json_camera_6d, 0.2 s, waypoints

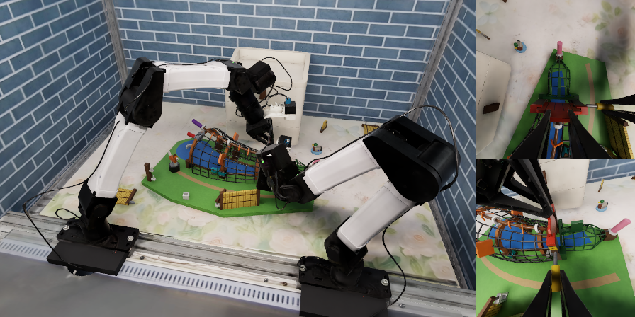R 97 45 935, -6 -12 99, 98 18 8, 11. L 94 -54 984, 49 70 52, -4 61 -79, 26. Camera 704, 0 -79 -62
{"right": {"position": [0.097, 0.045, 0.935], "rotation": [0.185, -0.976, -0.112, 0.981, 0.177, 0.080], "gripper": 0.011}, "left": {"position": [0.094, -0.054, 0.984], "rotation": [0.871, -0.369, -0.325, -0.036, 0.611, -0.791], "gripper": 0.026}}

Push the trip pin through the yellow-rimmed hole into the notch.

{"right": {"position": [0.094, 0.041, 0.934], "rotation": [0.191, -0.974, -0.123, 0.979, 0.181, 0.092], "gripper": 0.000}, "left": {"position": [0.094, -0.054, 0.984], "rotation": [0.867, -0.376, -0.327, -0.033, 0.610, -0.791], "gripper": 0.024}}
